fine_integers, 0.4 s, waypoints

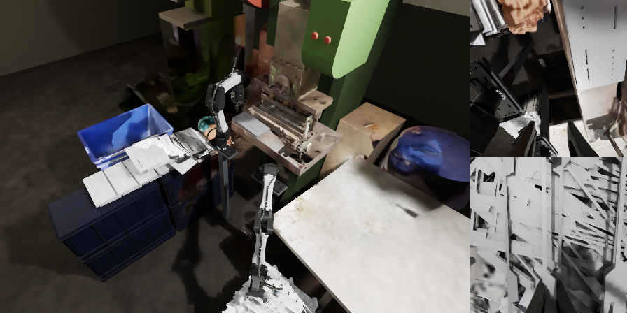R -356 -516 -366, 12 -32 -94, -98 -20 -5, 13. L 192 232 199, -1 -8 -100, 93 -36 2, 34. Camera -800 -731 1170, 49 50 -71, 71 -70 0
-35575,-51569,-36598,22576,-18691,4457,1289,19191,23206,19904,25399,17474,-793,3381

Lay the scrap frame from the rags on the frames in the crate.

-34863,-51219,-37826,22565,-19281,4446,0,19170,23199,19840,25416,17424,-799,3438
